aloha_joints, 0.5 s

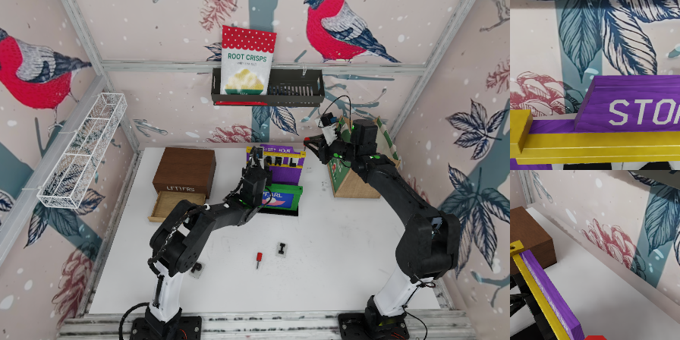R joints 8 100 87 -10 -38 -16, 494 -136 300, 63 71 -32, 75 -67 0, 16. L joints -39 115 69 37 -29 -5, 497 24 198, 98 -14 -15, -14 -99 2, 32. Camera -128 72 919, 63 -3 -78, -2 -100 2
[-0.675, 1.999, 1.205, 0.637, -0.506, -0.096, 0.34, 0.140, 1.748, 1.511, -0.171, -0.660, -0.271, 0.17]

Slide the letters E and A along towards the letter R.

[-0.696, 2.046, 1.249, 0.626, -0.527, -0.098, 0.33, 0.140, 1.748, 1.511, -0.171, -0.659, -0.271, 0.00]
